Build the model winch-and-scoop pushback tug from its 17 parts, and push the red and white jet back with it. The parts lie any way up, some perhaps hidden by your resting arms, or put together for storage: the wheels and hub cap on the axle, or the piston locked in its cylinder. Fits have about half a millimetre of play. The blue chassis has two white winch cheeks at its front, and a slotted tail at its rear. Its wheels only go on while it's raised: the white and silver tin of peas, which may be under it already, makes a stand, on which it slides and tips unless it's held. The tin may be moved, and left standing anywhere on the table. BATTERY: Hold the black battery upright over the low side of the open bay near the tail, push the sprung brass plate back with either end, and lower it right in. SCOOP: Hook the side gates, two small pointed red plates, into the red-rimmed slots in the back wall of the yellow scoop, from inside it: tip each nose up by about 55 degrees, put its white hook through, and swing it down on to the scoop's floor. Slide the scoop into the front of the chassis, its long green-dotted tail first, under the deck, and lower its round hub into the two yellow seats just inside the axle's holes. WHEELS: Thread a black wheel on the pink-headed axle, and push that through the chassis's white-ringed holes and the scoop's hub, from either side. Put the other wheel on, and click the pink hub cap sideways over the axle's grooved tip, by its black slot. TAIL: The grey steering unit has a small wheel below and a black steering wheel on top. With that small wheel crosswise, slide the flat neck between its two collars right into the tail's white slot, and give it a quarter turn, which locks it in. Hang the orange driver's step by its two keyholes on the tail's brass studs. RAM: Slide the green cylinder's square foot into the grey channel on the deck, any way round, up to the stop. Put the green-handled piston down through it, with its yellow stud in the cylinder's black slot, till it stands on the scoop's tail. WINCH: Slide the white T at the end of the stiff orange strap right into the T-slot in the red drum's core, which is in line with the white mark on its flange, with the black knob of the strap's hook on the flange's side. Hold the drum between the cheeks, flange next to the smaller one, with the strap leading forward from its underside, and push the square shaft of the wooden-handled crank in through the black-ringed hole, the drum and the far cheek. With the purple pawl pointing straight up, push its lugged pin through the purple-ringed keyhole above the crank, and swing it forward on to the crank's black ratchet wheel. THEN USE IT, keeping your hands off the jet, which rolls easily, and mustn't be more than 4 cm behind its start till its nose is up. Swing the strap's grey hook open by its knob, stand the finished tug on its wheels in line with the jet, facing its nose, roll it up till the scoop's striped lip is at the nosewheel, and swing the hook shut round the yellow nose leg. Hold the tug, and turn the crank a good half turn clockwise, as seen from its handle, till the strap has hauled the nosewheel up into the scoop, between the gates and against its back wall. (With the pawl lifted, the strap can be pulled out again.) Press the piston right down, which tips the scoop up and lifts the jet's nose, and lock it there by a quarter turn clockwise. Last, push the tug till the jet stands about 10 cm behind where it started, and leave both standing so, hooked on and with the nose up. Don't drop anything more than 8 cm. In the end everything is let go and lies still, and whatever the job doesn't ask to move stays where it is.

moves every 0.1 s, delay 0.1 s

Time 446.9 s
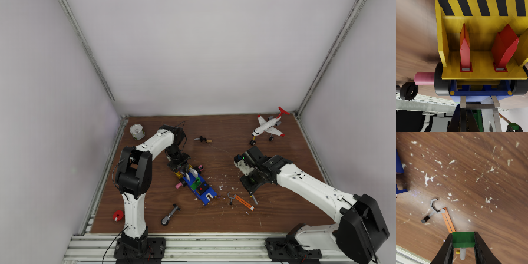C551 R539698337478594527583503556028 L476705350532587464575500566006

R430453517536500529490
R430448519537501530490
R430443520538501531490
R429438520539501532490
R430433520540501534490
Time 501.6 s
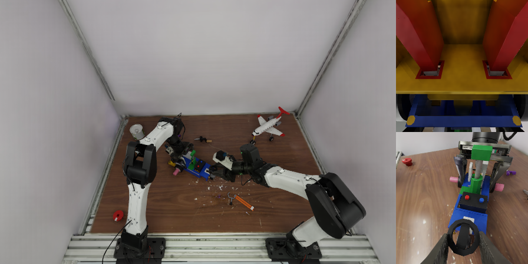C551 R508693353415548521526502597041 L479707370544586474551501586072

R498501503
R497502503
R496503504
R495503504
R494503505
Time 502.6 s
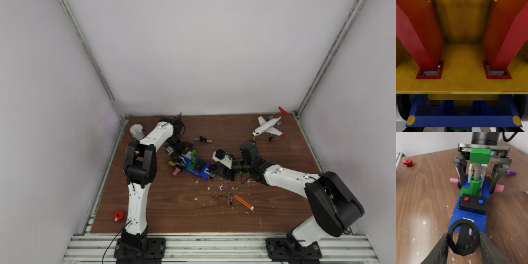C551 R507693354415548520525504597041 L479707370543587474551500586072

R495501505
R496501505
R497501503 L501499498
R498500502 L502499498
R498498502 L502499498
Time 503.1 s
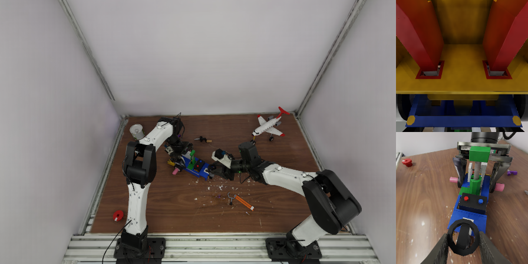C551 R506694354415548520525504597041 L478707371543587474551500586072

R500498501 L501499498
hold
hold
hold
hold
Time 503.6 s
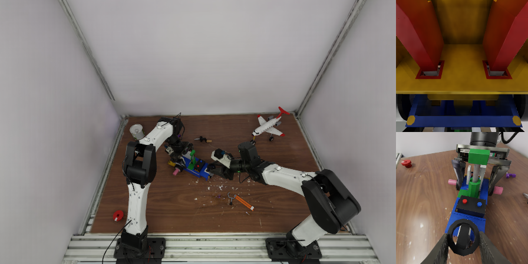C551 R506693355415547521525503597041 L479707370544586474550501586072

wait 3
R499501500
R498501501
R495500503
R492500505
R492500505
R491500506
R492500506
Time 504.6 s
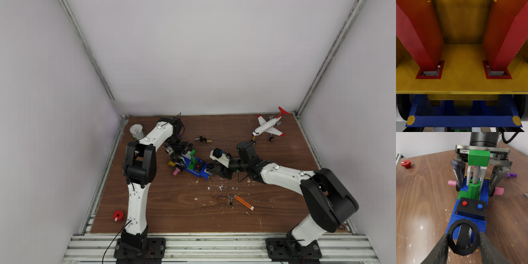C551 R504693356415548520525504597041 L479707370544586474550501586072

R492500506
R493500506
R493500506
R494500505
R496500504
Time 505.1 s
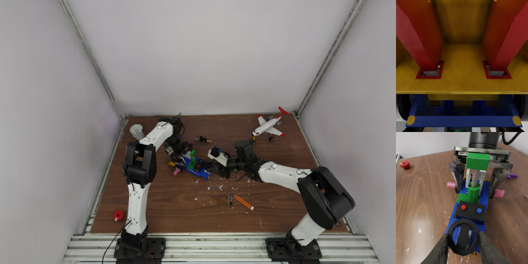C551 R502693357415548520525504597041 L479707370544586474551501586072

R497500503
R497500503
R497500503
R497500503
R498499503
R499499503
R499499502
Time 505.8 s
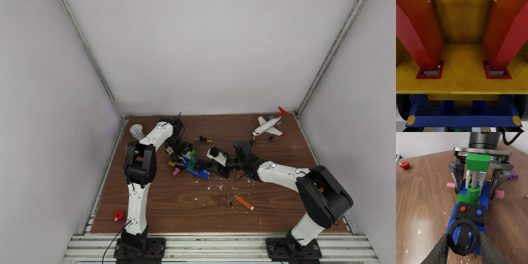C551 R502694357415549520525504597041 L479707370544586474551501586072

R499499502
R500499502
R500498502
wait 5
R499499501500504500490
R499499500500507500490
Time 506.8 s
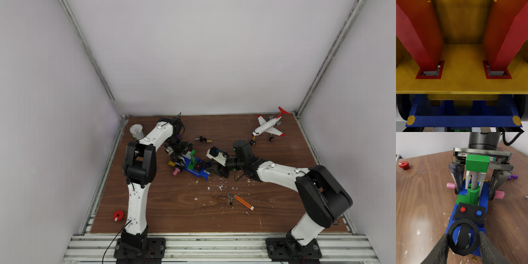C551 R501694357415548520525504597041 L479707370544586474551501586072

R499499500500512500490
R500499500501516501490
R502497499501519501490 L502499499
R504496500501521501490 L503498499
R504496500500522502490 L503498499
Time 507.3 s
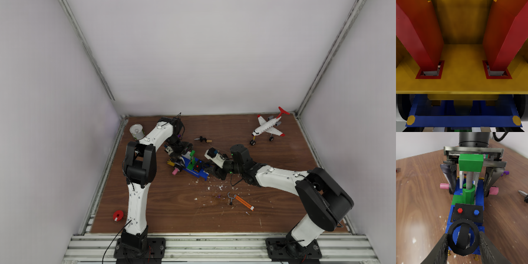C551 R500695357421550534541503591041 L478708370542587474551501586072

R505496501500523502490 L503498499
R505496500500523503490 L503498499
R505496500500523503490 L503498499
R505496501500523503490 L503498499
R505496501500523503490 L503498499
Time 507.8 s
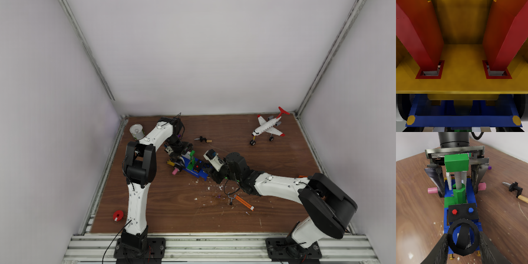C551 R500695357431550551561502580041 L478708370542587474551501586072

R506496500500523503490 L503498499
R507497500500523503490 L504498499
R507497500500523503490 L504498499
R506497500500523503490 L503498499
R505498500500523503490 L503499499
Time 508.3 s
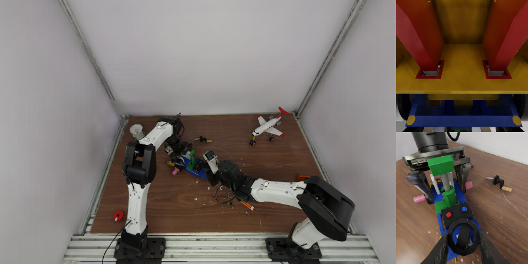C551 R500694357448549570581502559041 L478707370543586474550501586072

R504499501499523502490 L502499500
R504500501499523502490
R504500501498523502490
R504500501499523503490
R504500501499523503490
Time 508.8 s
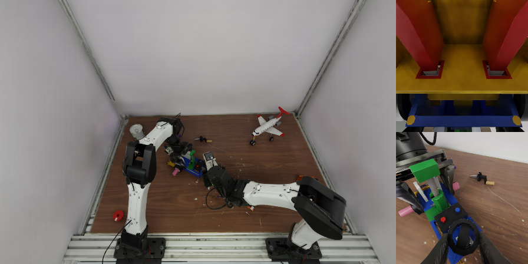C551 R500694357466550580592501539041 L478707370543586474550501587072

R504500500499523503490
R504500500499523503490
R505500500500522503490
R505500499500522503490
R504500499500522503490
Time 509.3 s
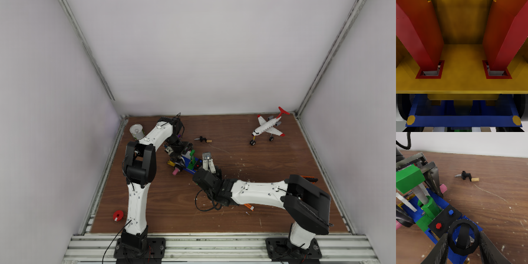C551 R500694358488550586599500513041 L478707370544586474550501587072

R504500498500523503490
R505500498501523503490
R505500497501522503490
R505500497501519504490
R505501497501517504490
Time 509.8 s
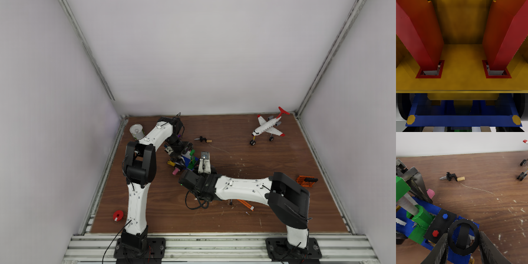C551 R500693358513550585599499486041 L478707371544586474550500587072

R505500497502512504490
R504501497502508502490
R504501497502505502490
R503500497502503501490
R502500498503502501490
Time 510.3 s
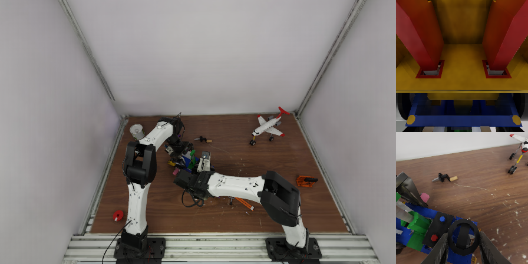C551 R501693358519551584597501477041 L479707370544586474551500586072

R502501498502502500490
R501500498
hold
hold
hold
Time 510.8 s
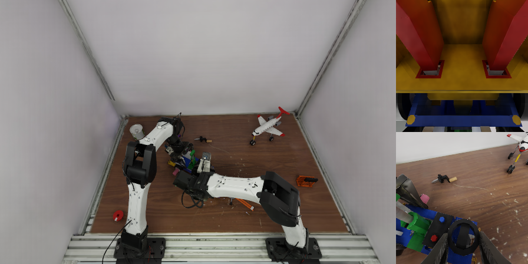C551 R501693357520550584597503475041 L479707370543586474551501586072

hold
hold
R501500500500500499514
R501500500500500499513
R501500500500500499512
R505504498499499496500 L497502503
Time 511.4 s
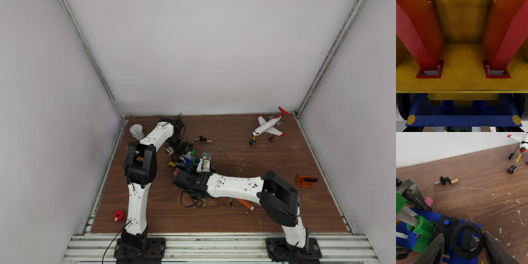C551 R500692358519549585597506474053 L479707369544586472551501586072

R505505498498499496500 L497502504
R505505498498499496500 L497502504
R504505498498499497500 L497502504
R504505498498499497500 L497502504
R504504498498499497500 L497502504
R504504498499499497500 L497502503
R503503499 L498502503
R502501499 L499502503
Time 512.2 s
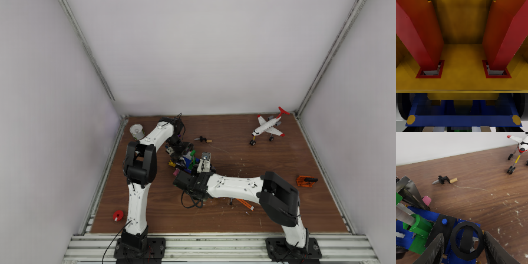C551 R501694357520549585597503475053 L480707369544586473551501586072

L499502502
L499501502
L499501501
hold
L498501500
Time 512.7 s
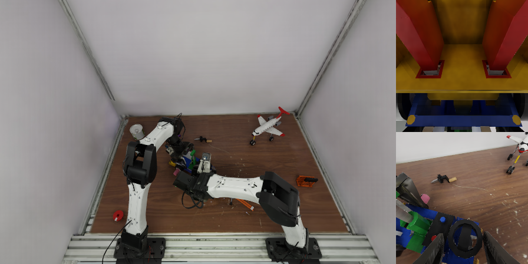C551 R501694357520549585597502476053 L480707370544586473551500586072

hold
hold
hold
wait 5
R498494492
R496490484
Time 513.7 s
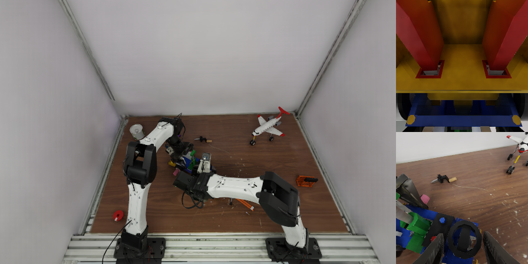C551 R501694357520549585597502476053 L479707370543586473551501586072

R505486477498500501500
R514481474497500502500
R541483480493500502522
R562491485488500502522
R575500490484499502512
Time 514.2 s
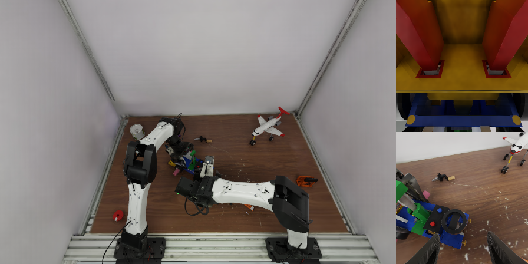C551 R507688349518552584597503478069 L479707370543586473551501586072

R576504495482498502500
R573506495481496502500
R568507493481493502500
R566508493481492502500
R565509492480491502500
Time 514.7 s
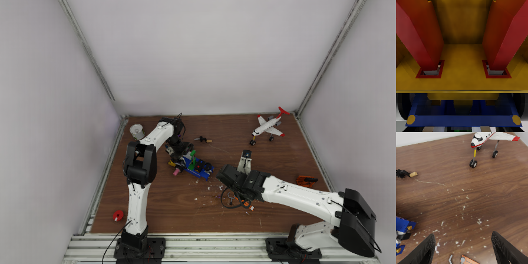C551 R542686347518567572597501474075 L479707370543586473551501586072

R564509492480489502500
R564510490479488501500
R564512488478486501500
R561512487478484502500
R559513487477483503500
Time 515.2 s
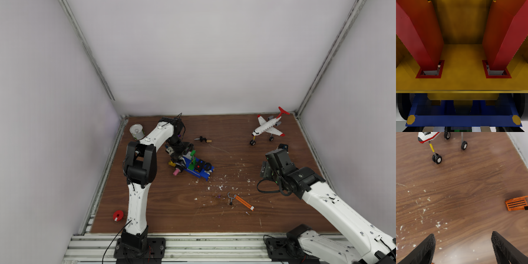C551 R576685346517580557596500471075 L479707370543586473551501586072

R556510489479481505500
R554503493481480507500
R555499498484480508500
R550504499486480508500
R546510500488482508500
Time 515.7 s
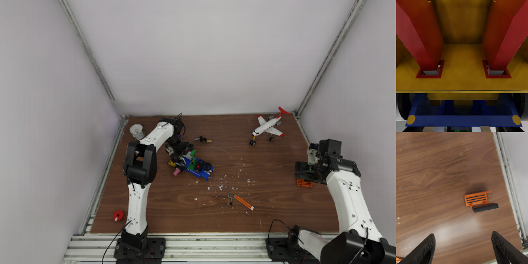C551 R608687342513593534597495474075 L479707370543586473551501586072

R527519500492484507500
R514523503496487506500
R502516505500490505500
R497511506501493504500
R496507506502495504500
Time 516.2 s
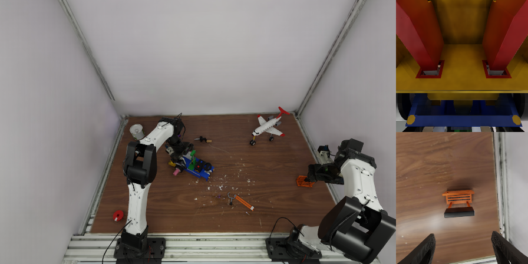C551 R620693340507597524599496487075 L479707370543586473551501586072

R496506506502497504500
R496506505502498505500
R496506505502498505500
R496505504501499505500
R497504503501499503500
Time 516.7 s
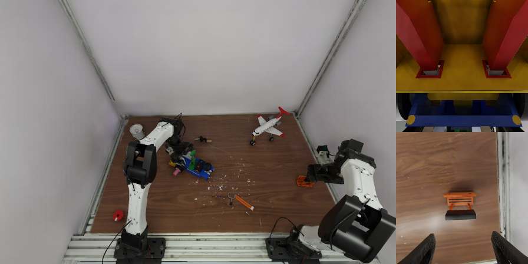C551 R620694341504597525599498489075 L479707370543586473551501586072

R498501502
hold
hold
hold
hold
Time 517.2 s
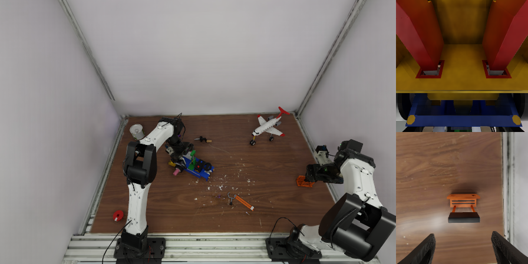C551 R619695342502597526600501490075 L479707370543586473551501586072

R501509502
R501516503
R501519504
R501518506
R503514508
R503511507
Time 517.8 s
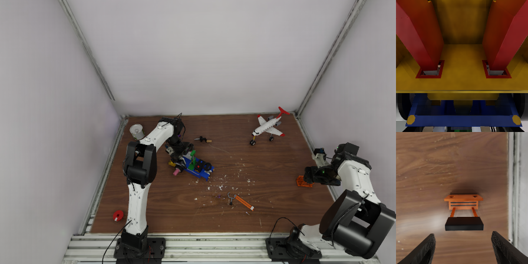C551 R619701342501597525600501490075 L479707370543586473551501586072

R502510506
R501509505
R500509505
R499509505
R499509505
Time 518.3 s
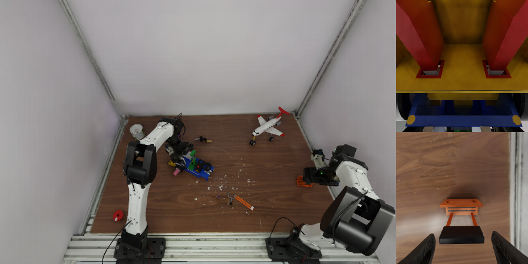C551 R620704344502597526600501490075 L479707370543586473551501586072

R499506504
R499503503
R499502502
R498502501
R498502501499501500492
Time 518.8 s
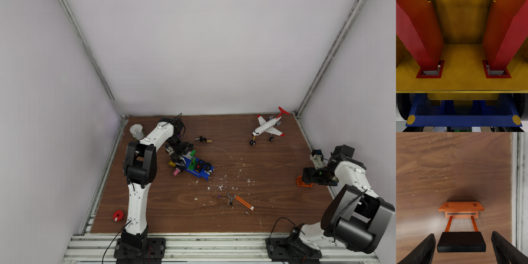C551 R620705344502596527600500491075 L479707370543586473551501586072

R498502500499501500492
R499501500499501500484
R500501499499501500484
R501501499499501500484
R501500499499501499484
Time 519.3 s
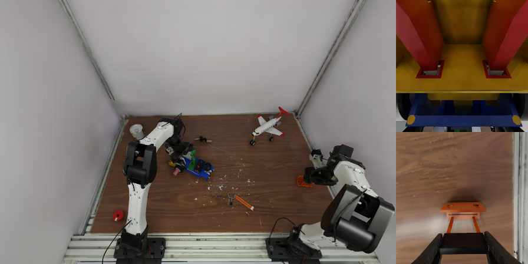C551 R619706345502596526599501490053 L479707370543586473551501586072

R501500499499500499484
R501500499500500500492
R500500500500500500492
R500500500500500500492
hold
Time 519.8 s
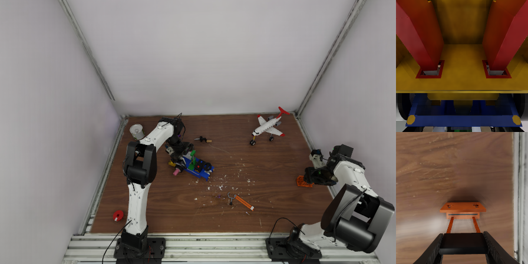C551 R619706345502596526599501490052 L479707370543586473551501586072

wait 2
R500491500 L500493500
R500482500 L500485500
R499465499 L502475497500503500490
R498450501 L503466494500506499490
R484447496502498500490 L509475482501516499490
R469452489501497500490 L514489468500525500490
R446469478500494501490 L518506454499533501490
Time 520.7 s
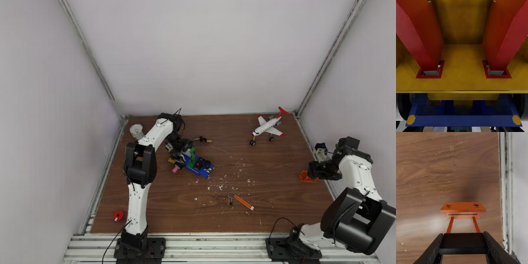C551 R619694346503596526600499491052 L480701369542586472557499582072

R434483473499494502490 L522514446499540501490
R428494469499494502490 L519517448499539501490
R427501467498495502490 L514514455500536501490
R430502469498497502490 L508511467501528501490
R432501471499498502490 L503511474501522501490
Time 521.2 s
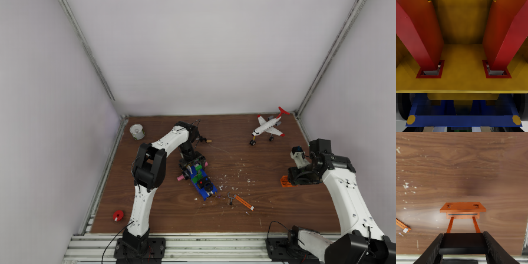C551 R590689336498596527600500507052 L489707352527585455586500550072

R434501472500500501490 L499511484501515501490
R435501472500502501490 L499510490501511502490
R437501474500503501490 L498508494501507502490
R439501476501505501490 L499508495501505502490
R438501479501505501490 L499507493499504502490
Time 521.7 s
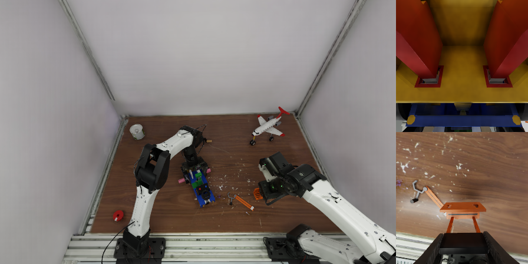C551 R556691322494597523597500525052 L490711348521586453593498538072

R435497482503505502490 L498505493499504503490
R431493487505504504490 L498503493499503503490
R427491488506503505490 L499503493499503503490
R426492488505502505490 L499503493499503503490
R425493487505500506490 L499502493499503503490
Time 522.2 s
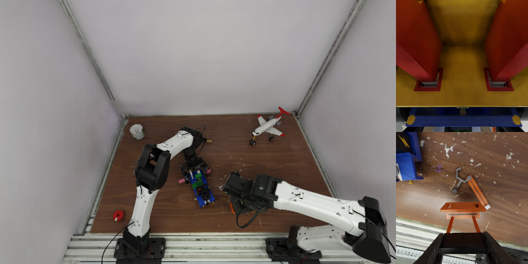C551 R531693312496598521595497532052 L490712348521586453593498537072

R431498488504500506490 L498502494499503502490
R436503489504499505490 L498502495498502502490
R454511494504500505490 L497502497
R468516499503501504490 L497501498
R484509503503502504490 L497502498
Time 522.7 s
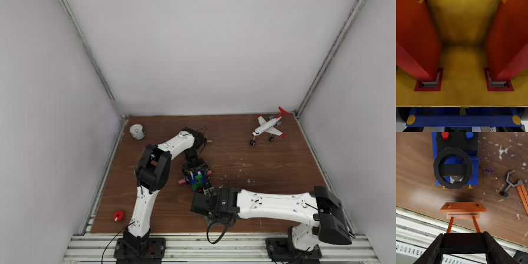C551 R507698305493597522593499537052 L490712347519586453593499535072

R492503505503502503490 L497502498
R497500504503501502490 L498501498
R498498504503501501490 L498501498
R499498503 L499501499
R500498503 L499501499
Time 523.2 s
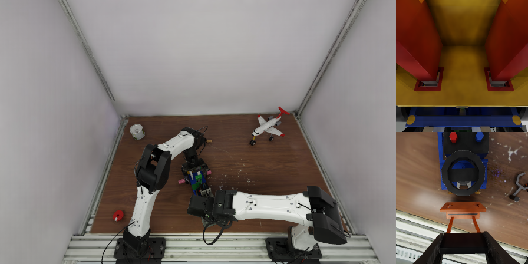C551 R504700305491597524594500535052 L489712346518586452594500535072

R500498502
hold
hold
hold
hold
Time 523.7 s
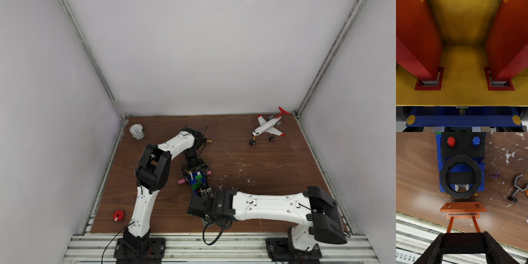C551 R504700306491596525594500535052 L489712346517586452594500535072

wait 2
R498500502
R497500504
R496500507501500501490
R494501508
R494501507
R496501506
R497501506
R497500505
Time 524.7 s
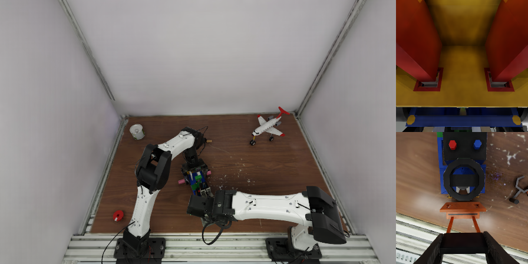C551 R503700306490596526594501535052 L489712346517586452594500535072

R497500505
R497500505
R497500504
R497499502
R498498501
R498498501
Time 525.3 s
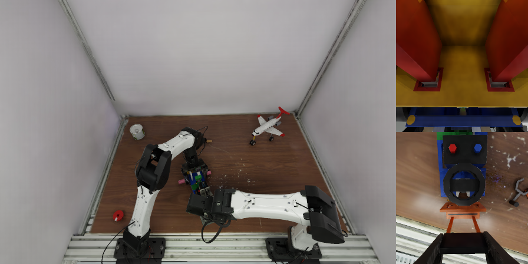C551 R503700307490596526594500535052 L489712346517586452594500535072

R499499500
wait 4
R500500499
R501500499
R502501500
R502501500
R502501500
R502501500
hold
R502501500
hold
hold
R502501500
R502501499
hold
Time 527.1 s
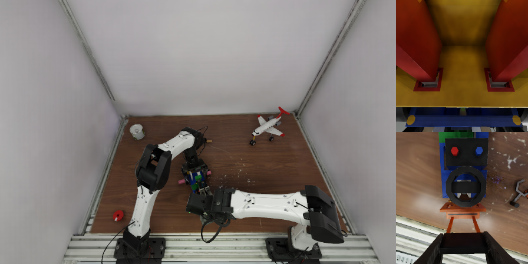C551 R503700308490596526594500535052 L489712346517586452594500535072

hold
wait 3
R500498500500499501490
R500497500
R500497500
R499497500
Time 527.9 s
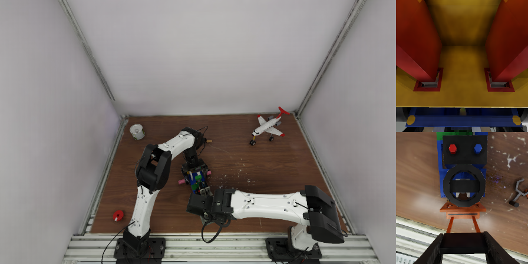C551 R503700308490596526594500535052 L489712346518586452594500535072

R499497500
R499498500
R499497500
R499498500
hold
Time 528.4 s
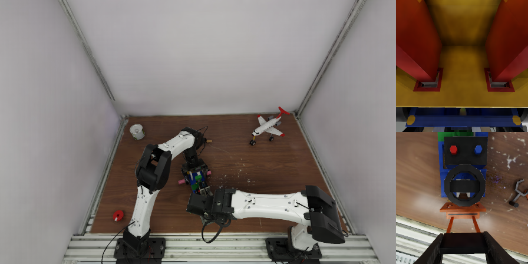C551 R503700308490596526593500536052 L489712346518586451594500535072

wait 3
R499499501
hold
R499499502
R498499502
R498499502
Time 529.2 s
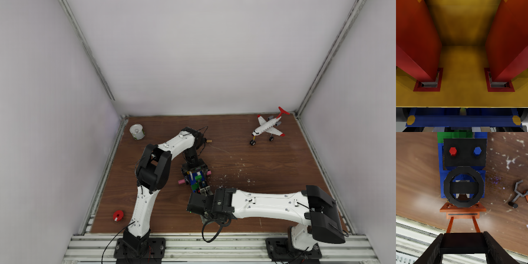C551 R503700308490596526593500536052 L489712346518586451594500535072

R497499502
R497499502
R496499502
R496499502
R495499502
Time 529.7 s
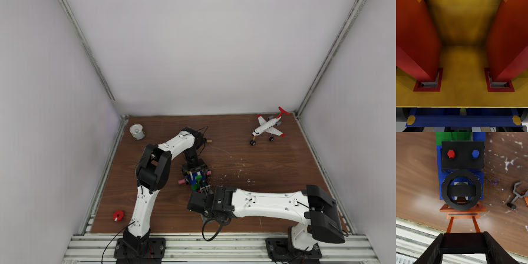C551 R503700309490596526593500536052 L489712346518586451594500535072

R496499502
R496500503
R496500503
R496500504
R496500504
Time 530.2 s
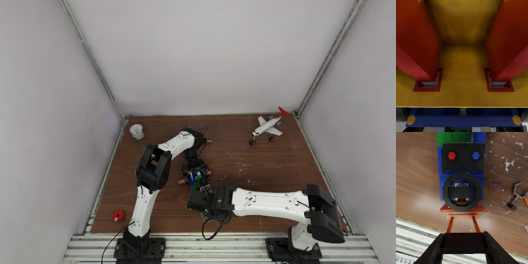C551 R503700309489596525593501536052 L489712346518586451594500535072

R495500505
R495500506
R494500506
R494501506
R494501506
